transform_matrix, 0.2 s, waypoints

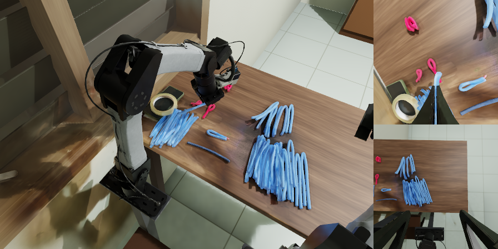R 270 -261 308, 48 2 -88, 2 -100 -1, 92. L 368 180 86, 33 -1 -94, -46 -87 -15, 5. Camera -191 -83 734, 52 33 -79, 54 -84 0
right matrix: 0.878 0.021 0.478 0.270 0.015 -1.000 0.016 -0.261 0.479 -0.007 -0.878 0.308; gripper: 0.092
left matrix: 0.824 -0.460 0.330 0.368 -0.485 -0.875 -0.007 0.180 0.292 -0.154 -0.944 0.086; gripper: 0.005

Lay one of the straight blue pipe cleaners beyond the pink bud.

right matrix: 0.877 0.021 0.479 0.270 0.015 -1.000 0.016 -0.261 0.479 -0.007 -0.878 0.308
left matrix: 0.637 -0.656 0.404 0.440 -0.706 -0.708 -0.036 0.171 0.309 -0.262 -0.914 0.099; gripper: 0.000
